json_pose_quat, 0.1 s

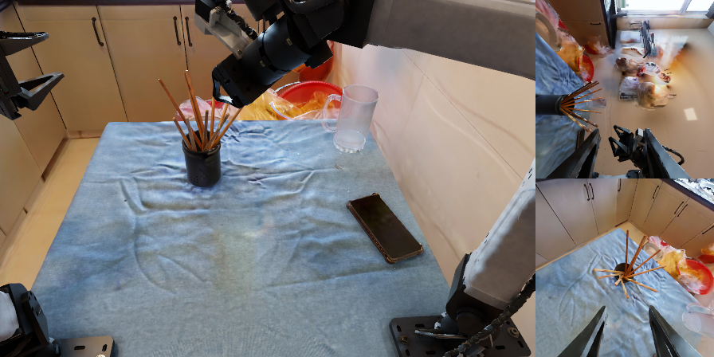R 301 31 281, 59 46 -67, 72 -67 19, 53. L 310 293 320, 79 -62 0, 2 2 100, 56. Camera -195 26 544, 73 -9 -68, -8 -100 4
{"right": {"position": [0.301, 0.031, 0.281], "rotation": [0.082, -0.820, -0.400, -0.401], "gripper": 0.053}, "left": {"position": [0.310, 0.293, 0.320], "rotation": [0.638, 0.633, 0.318, 0.302], "gripper": 0.056}}

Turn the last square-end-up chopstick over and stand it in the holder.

{"right": {"position": [0.299, 0.028, 0.286], "rotation": [0.088, -0.819, -0.392, -0.411]}, "left": {"rotation": [0.638, 0.634, 0.317, 0.302]}}
